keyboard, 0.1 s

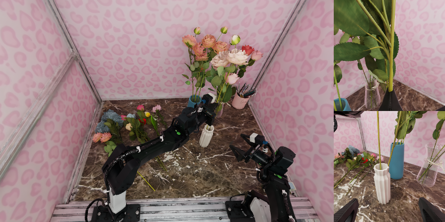R 333 672 357, -64 10 77, 77 0 64, 89. L 214 521 461, 77 -10 63, 63 -1 -78, 0. Camera 876, -1 77 63, 100 1 0

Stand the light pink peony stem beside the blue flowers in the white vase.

L> f6
